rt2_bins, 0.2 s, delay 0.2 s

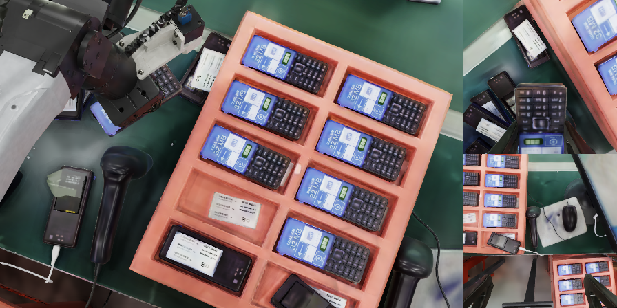R 277 -248 322, 48 -2 -88, -2 -100 1, 93. L 482 168 133, 21 -15 -97, -58 -81 0, 46. Camera 282 -24 815, 23 8 -97, 34 -94 0

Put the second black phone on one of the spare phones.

0 128 128 128 128 128 128 0 134 139 115 128 129 154 157
